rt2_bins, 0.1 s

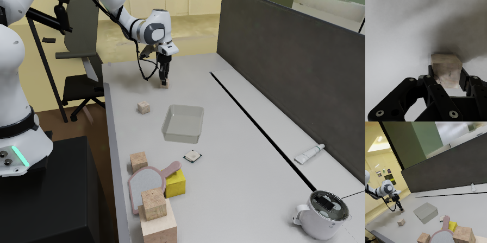R 543 444 33, 0 0 -100, 45 89 0, 40. Camera 283 -641 607, 25 76 -60, 95 -31 1

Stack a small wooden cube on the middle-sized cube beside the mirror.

0 124 120 134 128 128 130 253
